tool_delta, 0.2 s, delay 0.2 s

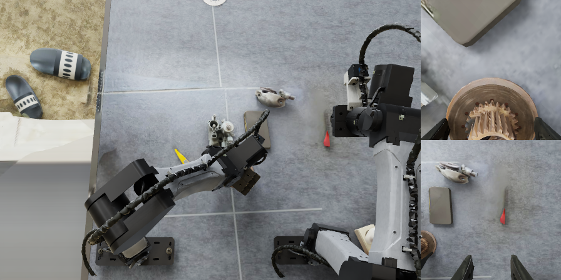R 296 695 311, -1 89 45, 100 0 2, 39. L 69 909 248, 21 95 25, 76 0 -65, 85. Camera 926, -1 94 35, 100 1 0

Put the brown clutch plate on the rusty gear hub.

R500500500500500500501 L500500500500500501508
